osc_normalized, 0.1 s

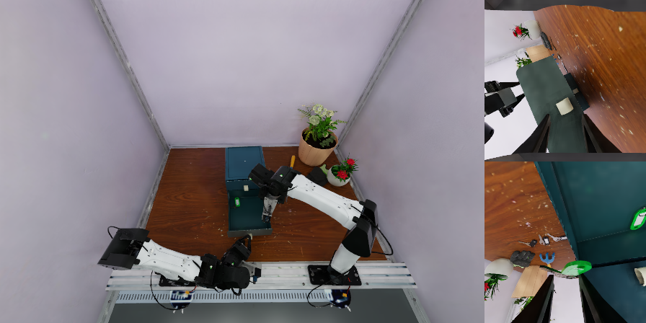R 271 -55 183, 37 -5 -93, 26 97 5, 31. L 110 55 109, 81 -47 -35, -11 47 -87, 46. Camera -115 65 867, 65 0 -76, 0 -100 -1

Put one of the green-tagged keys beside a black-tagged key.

[0.012, -0.138, -0.087, -0.006, 0.016, -0.110, 0.38, 0.000, 0.000, 0.000, 0.000, 0.000, 0.000, -0.03]
